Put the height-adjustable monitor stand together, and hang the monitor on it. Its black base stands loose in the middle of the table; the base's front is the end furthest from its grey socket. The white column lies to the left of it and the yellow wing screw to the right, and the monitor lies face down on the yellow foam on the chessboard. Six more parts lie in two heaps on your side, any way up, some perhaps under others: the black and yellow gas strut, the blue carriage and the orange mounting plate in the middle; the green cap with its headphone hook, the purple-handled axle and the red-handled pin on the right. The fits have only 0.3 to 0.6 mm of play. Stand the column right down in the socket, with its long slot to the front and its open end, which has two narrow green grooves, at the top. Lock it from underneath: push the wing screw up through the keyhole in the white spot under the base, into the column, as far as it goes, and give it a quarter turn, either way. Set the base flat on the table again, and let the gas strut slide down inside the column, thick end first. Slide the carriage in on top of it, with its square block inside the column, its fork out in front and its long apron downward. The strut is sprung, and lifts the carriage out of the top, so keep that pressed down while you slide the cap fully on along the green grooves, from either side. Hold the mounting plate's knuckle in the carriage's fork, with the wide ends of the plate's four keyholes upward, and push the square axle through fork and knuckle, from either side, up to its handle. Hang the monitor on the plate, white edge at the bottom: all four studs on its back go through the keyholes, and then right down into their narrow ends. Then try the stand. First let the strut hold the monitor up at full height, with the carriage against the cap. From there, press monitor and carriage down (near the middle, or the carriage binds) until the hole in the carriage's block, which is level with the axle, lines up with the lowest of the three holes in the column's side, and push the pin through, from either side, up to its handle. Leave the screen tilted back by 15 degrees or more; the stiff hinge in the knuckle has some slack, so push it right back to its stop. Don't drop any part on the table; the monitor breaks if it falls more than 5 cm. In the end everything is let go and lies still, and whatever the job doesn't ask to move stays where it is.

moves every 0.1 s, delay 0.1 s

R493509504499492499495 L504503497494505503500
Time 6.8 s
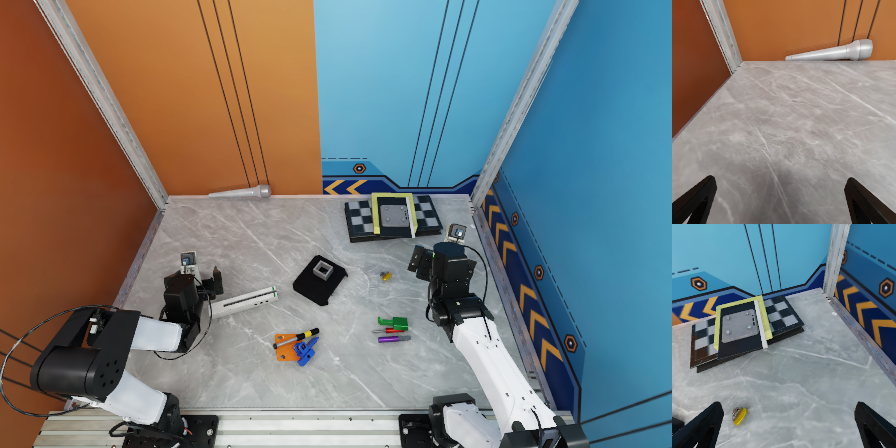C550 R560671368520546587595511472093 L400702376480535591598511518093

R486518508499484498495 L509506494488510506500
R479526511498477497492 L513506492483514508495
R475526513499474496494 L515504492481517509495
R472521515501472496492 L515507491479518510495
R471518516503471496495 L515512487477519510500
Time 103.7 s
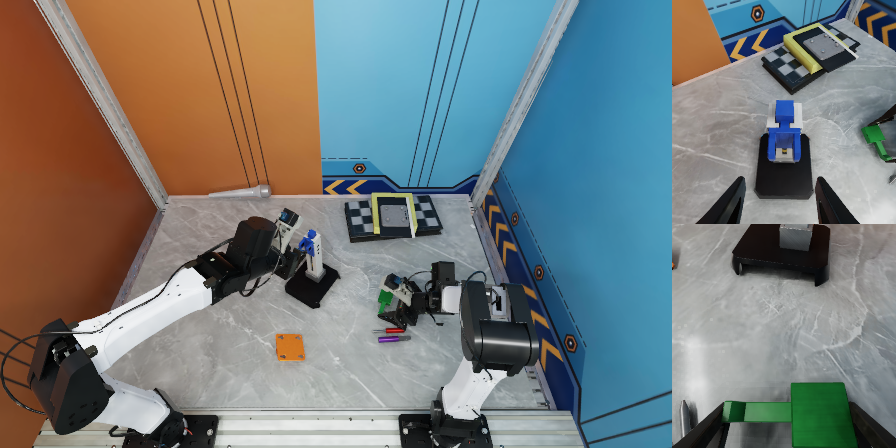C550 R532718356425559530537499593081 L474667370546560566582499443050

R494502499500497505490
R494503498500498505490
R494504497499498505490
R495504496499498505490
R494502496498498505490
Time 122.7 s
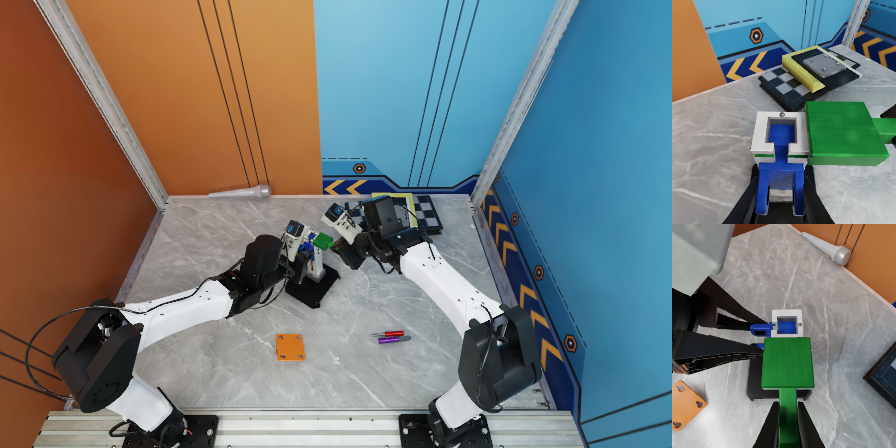C550 R497670371436564542556501583012 L479678377551544574582499443029

R493500506 L489548482484501512500
R492500507502500502490 L489548482484501512500
R493500506 L489548482484501512500
R493500506 L489548482484501513500
R492500506 L489548482484501513500
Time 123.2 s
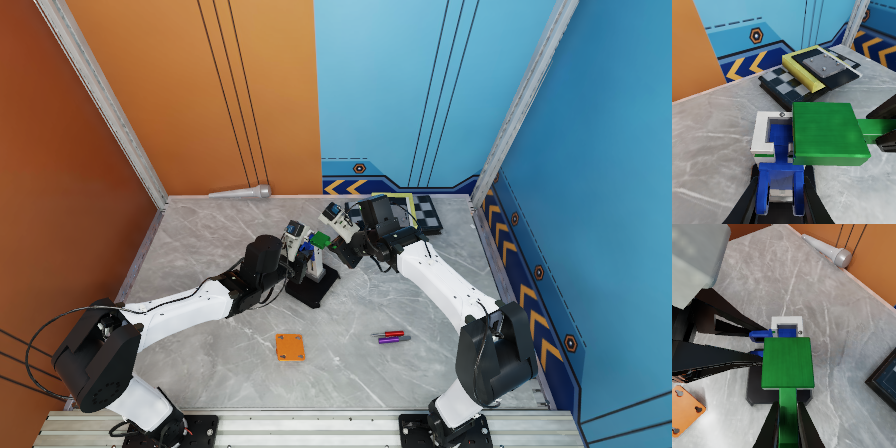C550 R495670372436564542556502583012 L479678377551544574582499443029

R492500505 L489548482484501513500
R494500504 L489548482484501512500
R496500503 L489548483484501512500
R497500502 L488548483484501512500
R497500502 L489548482484501512500
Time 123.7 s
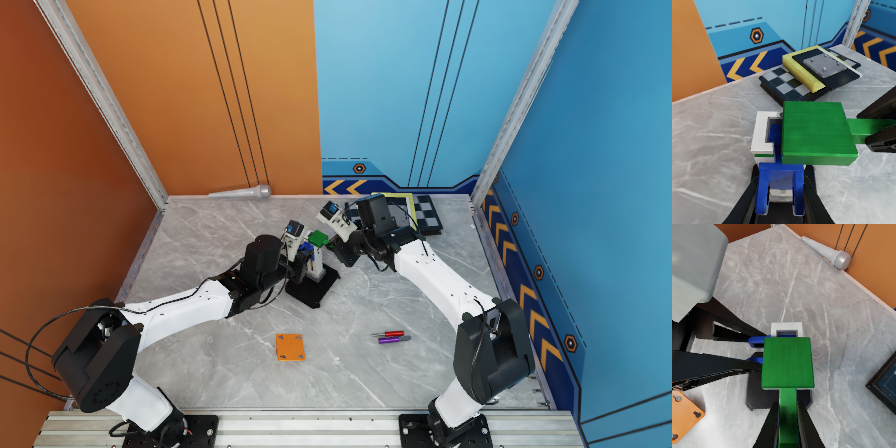C550 R494670373436563543556502582012 L479678377551544574582499443029

R497500502 L489548482484501512500
R497500502 L490548482484501512500
R498500502 L489548482484501513500
L489548482484501513500
L488548483484501513500
L488548483484501512500
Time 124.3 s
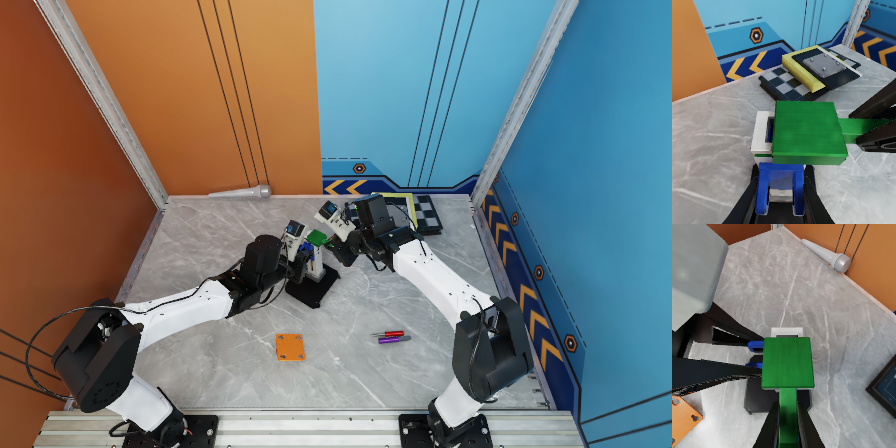C550 R493670373435563543556501583012 L479678377551544574582499443029

R498498501 L493547479483503511500
R495497503 L498547476483506511500
R493495504501499500490 L501547474483507510500
R492493505 L503547473482508510500
R492492505502499501490 L502547473482508510500
R492490505 L501547474483507510500
R491489505503499502490 L501547474483507510500
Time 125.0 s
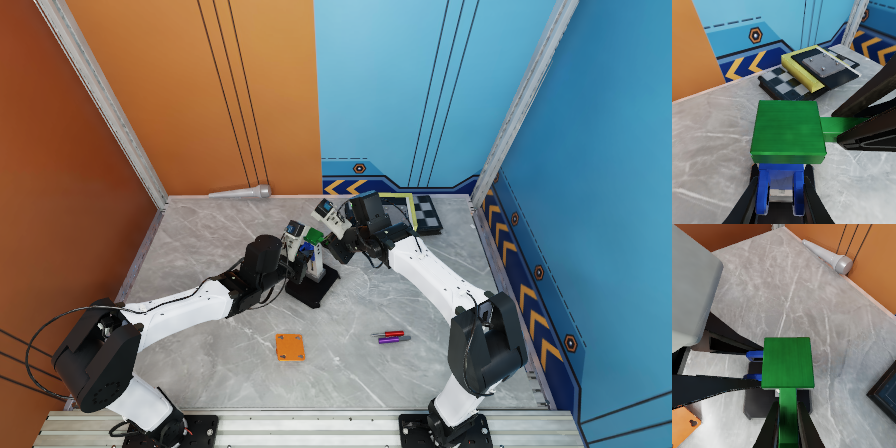C550 R491670375435563543556501583012 L479678377552544573582499443029

R490488505503499502490 L501547474483507510500
R491488505504499502490 L501547473483507510500
R489487506504499503490 L502547473483508510500
R487486507505498503490 L502547473483508510500
R487485507505498503490 L502547473483508510500
